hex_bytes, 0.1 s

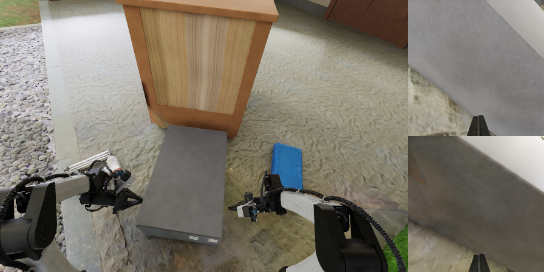R 149 712 228, -92 40 1, -18 -43 88, 0. L -210 717 252, 92 39 7, 29 -55 -78, 0. Camera 789, 5 77 64, 100 -6 0

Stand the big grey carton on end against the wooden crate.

8057ED8178108107E0FFF8017F28127EE808800FFF
